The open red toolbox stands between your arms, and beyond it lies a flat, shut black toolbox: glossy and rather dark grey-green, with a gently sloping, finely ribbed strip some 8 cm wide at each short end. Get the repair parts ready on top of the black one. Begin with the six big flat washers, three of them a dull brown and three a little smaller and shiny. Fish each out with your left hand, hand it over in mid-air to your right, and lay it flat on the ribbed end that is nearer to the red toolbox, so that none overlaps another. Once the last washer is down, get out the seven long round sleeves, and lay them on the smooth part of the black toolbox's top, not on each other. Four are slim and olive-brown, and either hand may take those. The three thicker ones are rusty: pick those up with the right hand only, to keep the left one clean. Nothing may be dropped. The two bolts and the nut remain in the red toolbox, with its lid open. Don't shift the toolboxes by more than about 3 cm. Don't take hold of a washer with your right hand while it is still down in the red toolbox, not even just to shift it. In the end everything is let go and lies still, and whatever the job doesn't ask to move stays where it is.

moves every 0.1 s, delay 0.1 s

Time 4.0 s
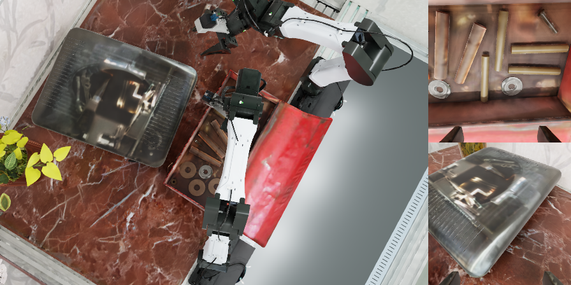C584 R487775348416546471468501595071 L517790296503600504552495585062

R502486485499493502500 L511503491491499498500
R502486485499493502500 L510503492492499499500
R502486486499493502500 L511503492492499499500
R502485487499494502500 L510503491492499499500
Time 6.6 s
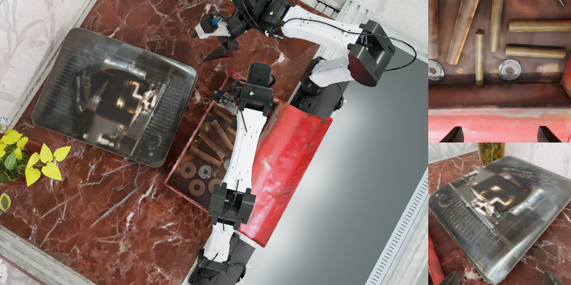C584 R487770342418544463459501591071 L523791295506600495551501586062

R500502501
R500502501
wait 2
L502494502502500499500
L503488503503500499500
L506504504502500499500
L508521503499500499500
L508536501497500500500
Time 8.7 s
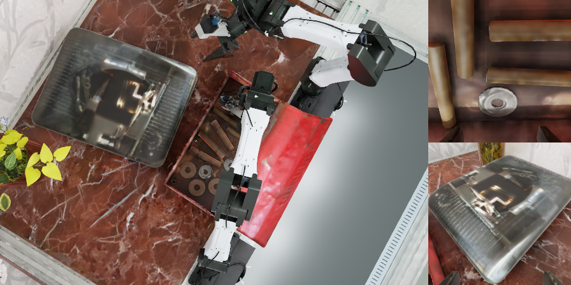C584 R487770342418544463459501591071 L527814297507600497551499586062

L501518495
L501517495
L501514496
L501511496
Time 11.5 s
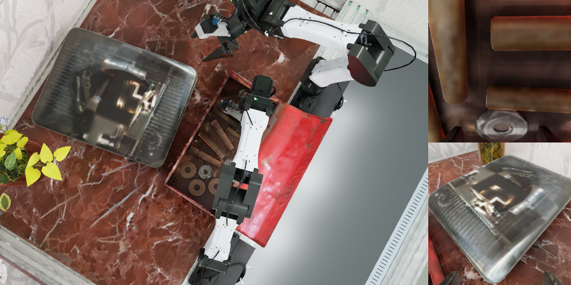C584 R487770342418544463459501591071 L528822295508600495551501586062

L501504501500500500469
L500504499500500501483
L500504499499500501489
L500504499499500501489
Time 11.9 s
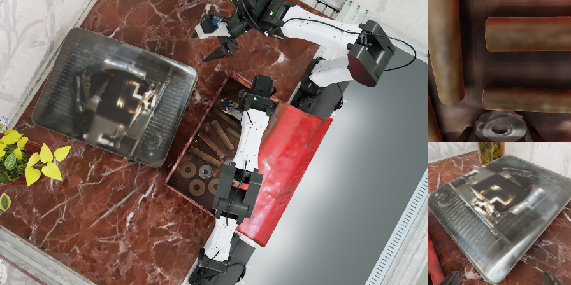C584 R487770342418544463459501591071 L528822296508600495551500586043

L500504499499500501489
L500504499
L500504499
L500504499
L500504499
L500504499
L500504499
L500504499
L500504499
R500500500500500500495 L500498500
R500500500500500500495 L500493501
L500484501501500500490
L499475501502500499490
L497468501506500497490
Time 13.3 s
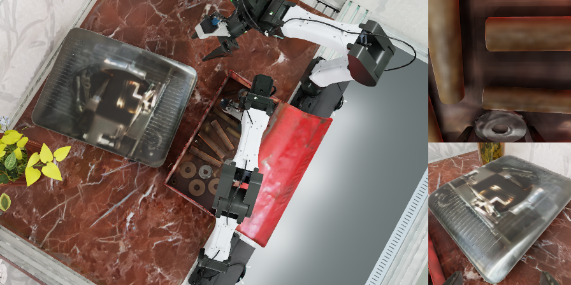C584 R487770342418544463459501591066 L528822296508600495551501586043

L495460501510500495490
L491453501514500492490
L490449504518501490490
L486449507522501489490
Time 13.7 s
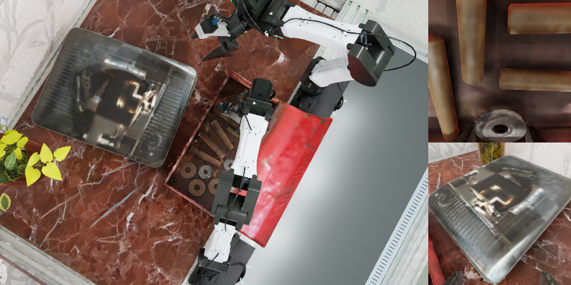C584 R487770342418544463459501591066 L527816293512599500551494586043

L483452508523501488490
L482454508526501487490
L482453509528502486490
R502499489499497501500 L482453509530502485490
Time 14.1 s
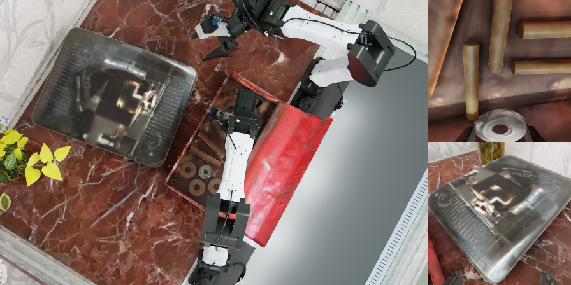C584 R487770342418544463459501591066 L520808290522596515547476585043

R503498480498495502500 L483452511532503485490
R505495468496491505500 L483452512533503485490
R506489460494487508500 L484452512533503485490
R507484458493485511500 L484452512534503486490
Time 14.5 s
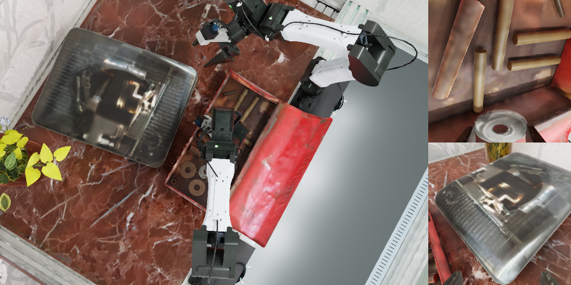C584 R488773335421543457454504589066 L514801288534587535540452578043

R506482459492484512500 L484451511535504486490
R506482460491484512500 L483450510535504486490
R506481461491484513500 L483448510536504487490
R506480462492483513500 L483446509536505487490
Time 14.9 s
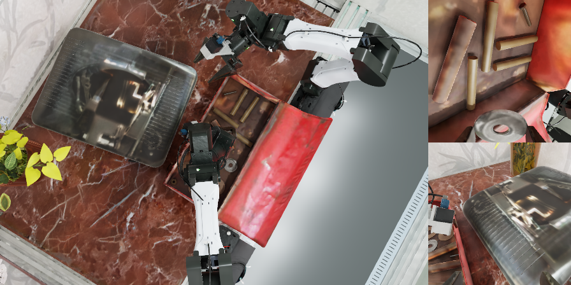C584 R490772324425533443441507581066 L507796286544572554529432567043

R507479463492483513500 L483445507537505488490
R507479463492483514500 L482443506538505489490
R507481463491483513500 L482442503538505490490
R507483463492483512500 L481439502538505490490
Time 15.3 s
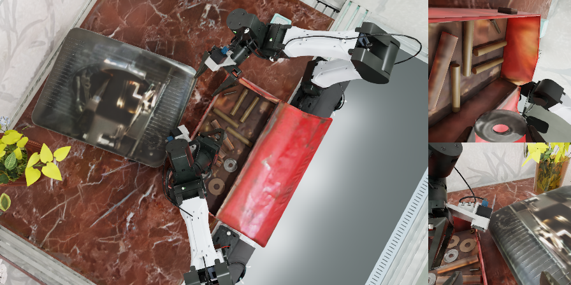C584 R492770313432521430429506570066 L500790286552551569517415550043

R505483464492484512500 L480437500538505490490
R505483465493486511500 L480437499537505491490
R505484469494488510500 L482438498534505494490
R504484477495491509500 L487444498530505497490
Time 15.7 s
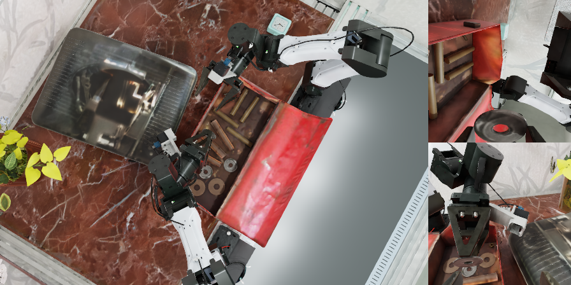C584 R493768302442511419419505559066 L493781285555525580503404528043

R502485483496493508500 L490449499526505499490
R501489486497495506500 L492456499522505500490
R502491487498495505500 L492459499520504501490
R502493488498496504500 L493462499518503502490
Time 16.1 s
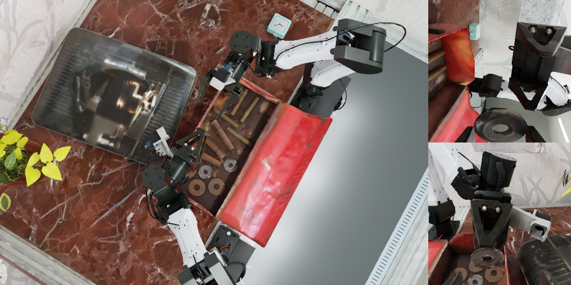C584 R493766298446506416416502554066 L490774286557510581496401515043

R501494490498497502500 L497468500515502504490
R500496491 L500472502513502505490
R499496492 L502476504511501505490
R498497493499499502500 L504478505510501505490
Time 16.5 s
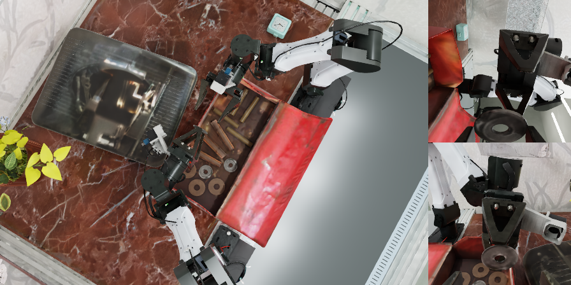C584 R493765295449504414414502551066 L489771287558505581494401510043

R497497495 L502478505510501506490
R497497497 L500477504510500506490
R498496498 L498477503510499506490
R498496498 L498476503511499506490
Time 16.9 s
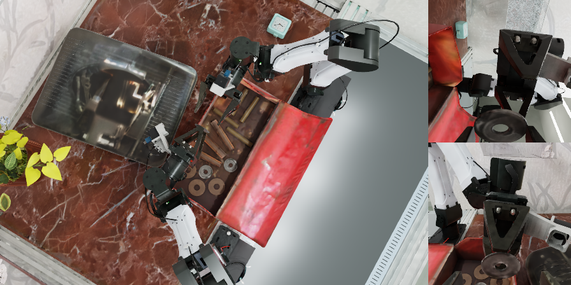C584 R493766294450503413413502550066 L490772288559505581493401511043

R498496499 L498476503511499507490
R499497499 L498477502511500507490
R499498500 L498479502509500506490
R499498500 L499483501508500505490
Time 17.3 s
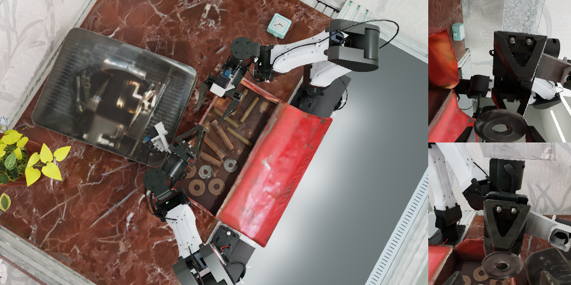C584 R492765294450503414414501550066 L489769288559502581496400506043

L499488499505500504490
L500493499503500502490
L500497499
hold
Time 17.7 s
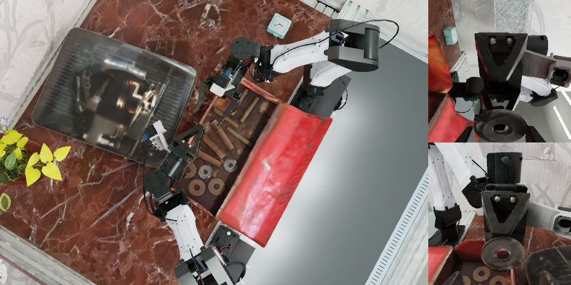C584 R492765294449502414414501551066 L489765288559500581499400501043

L499502500
L500502500
hold
hold
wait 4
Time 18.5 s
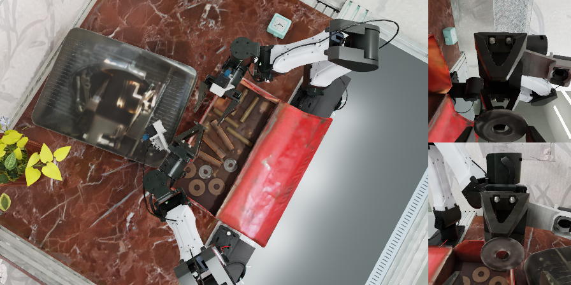C584 R492764294450502414414501550066 L489765288559500581499400501043

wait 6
R497498496
R495497492
R493497491
R494500494
R493503496500502497500
R493505495500502497500
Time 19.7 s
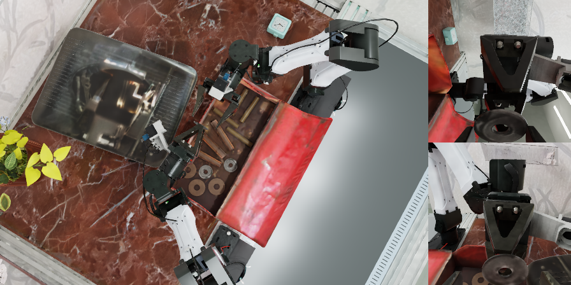C584 R491762291450502413413499550066 L489765288559500581499400501043

R493505493500502497500
R493505493
R494505496
R495504499
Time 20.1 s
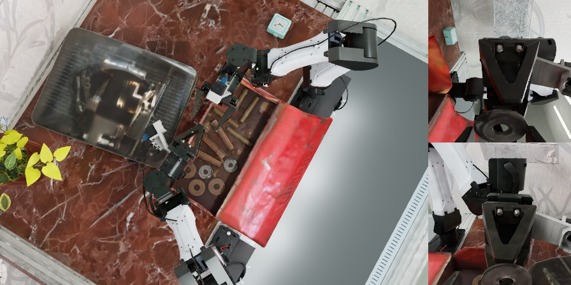C584 R490762288450502413413500550066 L489765288559500581499400501043

R496504500
R497504500
R497504500
R497504500
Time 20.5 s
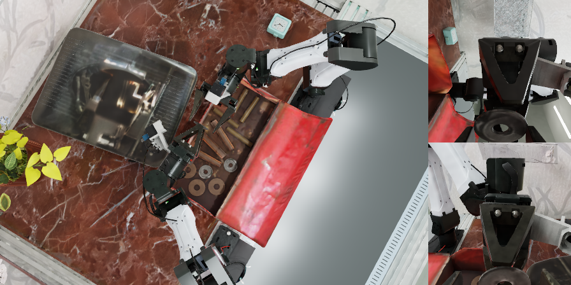C584 R489763288449502414414501551066 L489765288559500581499400501043

R498503500
hold
hold
hold
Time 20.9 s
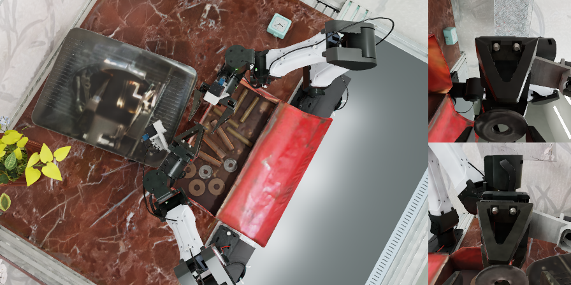C584 R489763288449503414414502551066 L489766288559500581499400501043

R500500500500500500465
R500500500500500500465
R500500500500500500483
R500500500500499500490
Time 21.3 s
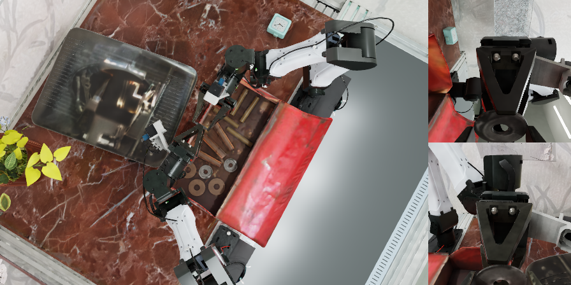C584 R489763288449503414414502551042 L490766288559500581499400501043

R501500500500499501490
R501500500500499501490
hold
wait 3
L500500500500500500529
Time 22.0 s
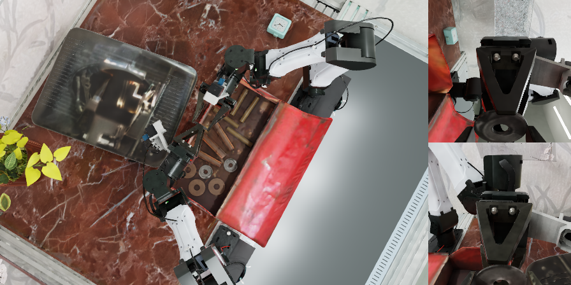C584 R489764288449503414414502551042 L489766288558500581499400501043

L500500500500500500529
L500500500500500500519
hold
hold
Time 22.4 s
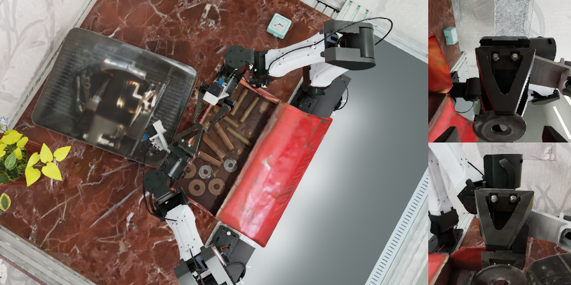C584 R489764288449503414414502551042 L489766288558500581499400501070

hold
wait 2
R505500508 L496501492499500501500
R510500516 L492502484498500502500
R507504527504501498490 L495506479495500504500
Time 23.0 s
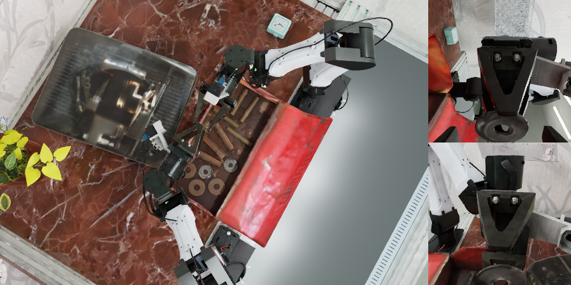C584 R489764290449503414414501551042 L489766288558501581499400503070

R504507533507501496490 L499508477493501506500
R495511530510500494490 L505514478491502506500
R488514526511500492490 L507519479488502506500
R484518521512499490490 L506520481487501507500
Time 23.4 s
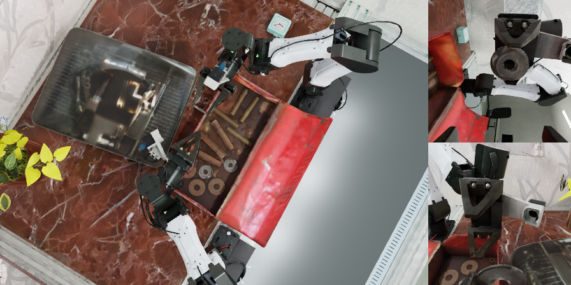C584 R487763301445510417416496554042 L488769282557511581504401510070

R482526521512500488490 L506517480486501509500
R478532520514501485490 L505520479484500511500
R476533519516502484490 L506524477481500512500
R471532510518503484490 L507528474478499513500
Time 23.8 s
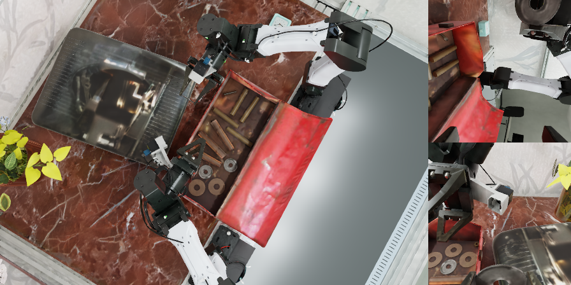C584 R477767308446525420417494555042 L490774277556527578514404523070

R469532502520504483490 L509529473476499514500
R481529499515503486490 L507521478482500511500
R484526487516503485490 L508519478482501512500
R483524481518505485490 L507520478481500513500
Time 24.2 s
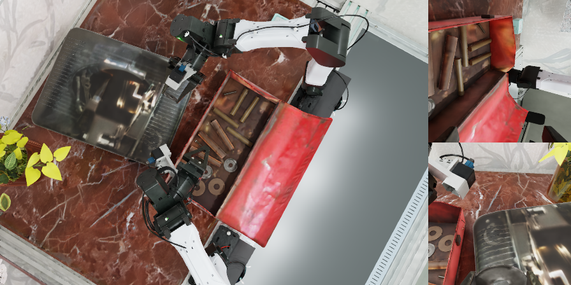C584 R467772308446543427418493556042 L491782271550548572524412542070

R485518483515504488490 L507513483485500510500
R484517480516505487490 L506513482484500511500
R485519480518507485490 L504515480482499512500
R487516485515506487490 L503511484485500510500
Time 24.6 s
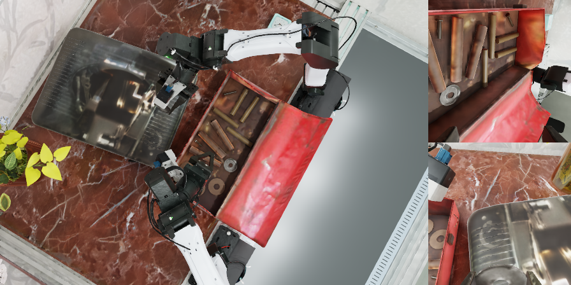C584 R460774300449558437418489556042 L494787266545564562533424556070

R490516478515506487490 L503512482484499512500
R491517479517508485490 L503515480482498513500
R487517476518509485490 L505518477479498515500
R488516472519508485490 L503520475477497515500
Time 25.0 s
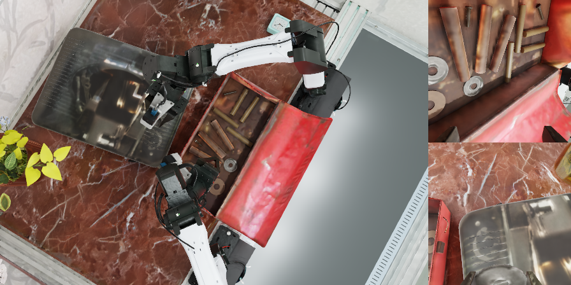C584 R454775290451570448419485556042 L496792261538579549543438566070

R492519477518508485490 L501521475476496516500
R493521481518509485490 L500523475475495516500
R495523484517508486490 L499527475475494516500
R496524484516508486490 L498528475475494517500
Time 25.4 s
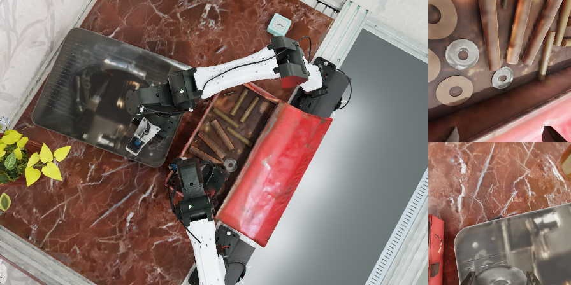C584 R447776279455581461420483557042 L499800255525592530551461576070

R497529484515507487490 L496530476475494517500
R498532486514507488490 L496530478476494517500
R503529493511506490490 L494522483482494513500
R507529499509505491490 L493518487488494511500
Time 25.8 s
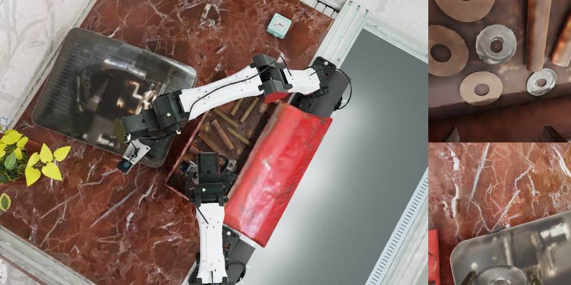C584 R443782272459587472420481557042 L500810250511599509555487583070

R508525504507505492490 L493515490491495509500
R505523503506504494490 L494516491492496507500
R504524501506503494490 L496517490492497506500
R504522499505503494490 L496514490493497505500
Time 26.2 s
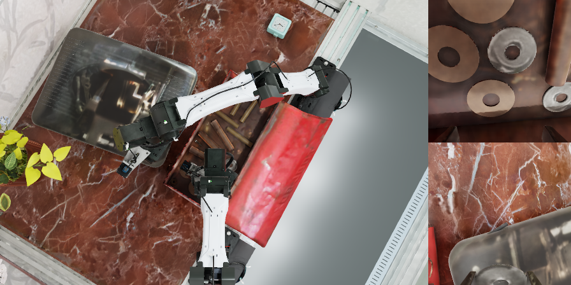C584 R444787272462590478421481558042 L499814250505600503552495585070

R505519499504502495490 L497511491495498504500
R505516500503502496490 L496510491496498503500
R505515501502502496490 L496511491496499503500
R506518501502502496490 L497512490496499503500
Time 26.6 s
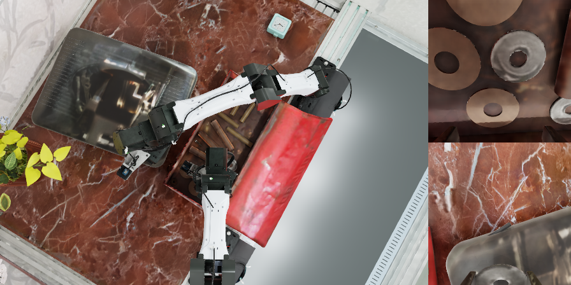C584 R444789272463590479421481559042 L499817250504600502552496585070

R506519501502502496490 L497511491496499503500
R506516501502501496490 L497507491496499502500
R504510500501501497490 L497504492496499502500
R503507500501501498490 L497503491496499502500
